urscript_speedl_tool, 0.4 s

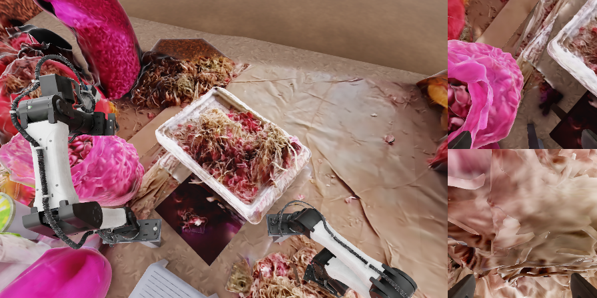R 404 1122 -22, 17 92 -36, 82 -33 -46, 82. L -401 595 428, 0 89 46, 100 -1 1, 94. Camera 1244, -1 86 50, 100 1 0

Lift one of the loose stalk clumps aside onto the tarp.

speedl(in_tool([0.000, -0.002, 0.000, 0.00, 0.00, -0.01]), a=5) # right
rq_move(73) # right
speedl(in_tool([0.000, 0.000, 0.000, 0.00, 0.00, 0.00]), a=5) # left
rq_move(0) # left
